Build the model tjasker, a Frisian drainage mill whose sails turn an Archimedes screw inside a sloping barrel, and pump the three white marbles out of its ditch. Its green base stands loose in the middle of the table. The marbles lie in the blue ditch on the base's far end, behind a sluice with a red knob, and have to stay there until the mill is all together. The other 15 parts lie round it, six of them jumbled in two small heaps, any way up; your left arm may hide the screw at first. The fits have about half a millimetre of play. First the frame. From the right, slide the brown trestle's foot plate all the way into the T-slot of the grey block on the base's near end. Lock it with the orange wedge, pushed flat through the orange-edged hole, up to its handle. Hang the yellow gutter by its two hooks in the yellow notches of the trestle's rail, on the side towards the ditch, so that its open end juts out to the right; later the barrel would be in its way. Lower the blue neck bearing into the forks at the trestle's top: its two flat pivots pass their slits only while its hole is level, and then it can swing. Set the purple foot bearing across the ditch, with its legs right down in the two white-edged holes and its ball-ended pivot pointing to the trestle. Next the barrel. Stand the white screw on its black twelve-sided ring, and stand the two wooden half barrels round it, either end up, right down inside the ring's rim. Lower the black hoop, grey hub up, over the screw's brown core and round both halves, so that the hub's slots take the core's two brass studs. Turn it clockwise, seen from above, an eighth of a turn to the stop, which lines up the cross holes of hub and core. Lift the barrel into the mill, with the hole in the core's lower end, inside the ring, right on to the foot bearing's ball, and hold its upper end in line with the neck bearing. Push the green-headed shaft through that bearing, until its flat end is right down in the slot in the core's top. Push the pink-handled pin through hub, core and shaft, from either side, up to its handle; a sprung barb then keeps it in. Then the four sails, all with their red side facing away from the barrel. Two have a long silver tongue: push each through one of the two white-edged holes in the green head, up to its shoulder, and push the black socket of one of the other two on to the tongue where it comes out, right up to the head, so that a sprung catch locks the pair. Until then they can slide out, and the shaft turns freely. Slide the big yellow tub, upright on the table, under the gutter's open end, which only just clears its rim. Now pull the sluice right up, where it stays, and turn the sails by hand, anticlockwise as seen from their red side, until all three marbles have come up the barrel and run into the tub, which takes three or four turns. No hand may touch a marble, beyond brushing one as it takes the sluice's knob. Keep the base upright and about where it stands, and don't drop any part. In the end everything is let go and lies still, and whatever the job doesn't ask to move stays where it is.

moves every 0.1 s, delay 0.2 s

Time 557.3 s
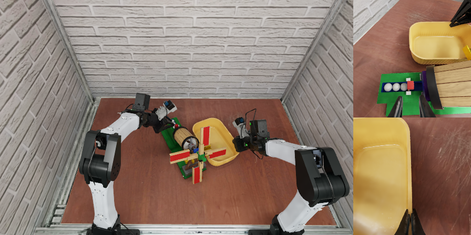C551 R573713386470578555592507539005 L496694398574560531540498408021

R501501502
R501501502
R501501502
R501501501
R502501501
R502501501
R502501501
R502501501
R502501501
R501501501
R501501501
R502501501
R501501501
R501501501
R501502500
R501502500
R501502500
R500501500500500500522 L505503501
R499500500500500501522 L510507502500499499500
R496500499499500502517 L513510504
R494500496498499504500 L513513505499498498500
